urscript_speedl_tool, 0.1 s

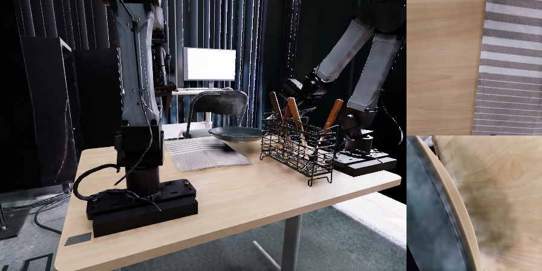R 222 190 804, -78 62 -5, 63 78 -9, 7. L -130 106 714, 6 98 18, 92 -12 38, 25. Camera 249, 0 24 97, 100 0 0

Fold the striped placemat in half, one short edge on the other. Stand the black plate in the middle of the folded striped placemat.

speedl(in_tool([-0.025, -0.070, 0.103, 0.01, -0.24, -0.23]), a=5) # right
rq_move(255) # right
speedl(in_tool([-0.026, -0.134, -0.042, 0.20, 0.01, -0.01]), a=5) # left
rq_move(184) # left
